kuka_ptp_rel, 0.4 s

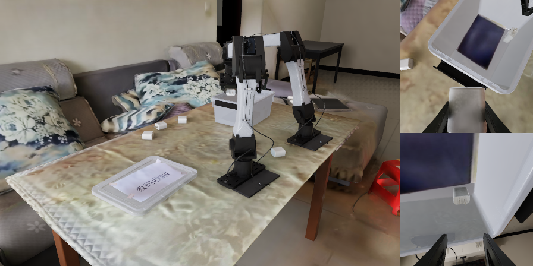R joints -11 111 102 -92 14 -16, 306 -329 153, -23 -20 -95, 13 -98 17, 51. L joints -42 89 77 -42 6 8, 293 -56 195, 36 -47 -81, -79 -62 0, 41. Camera -533 988 553, 64 -66 -39, -71 -70 0

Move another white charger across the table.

R: PTP_REL {A1 -0.04, A2 0.11, A3 0.21, A4 -0.17, A5 0.04, A6 0.11}
R: GRIP(50.0)
L: PTP_REL {A1 3.86, A2 0.26, A3 -8.44, A4 8.89, A5 -3.22, A6 -4.25}
L: GRIP(30.9)
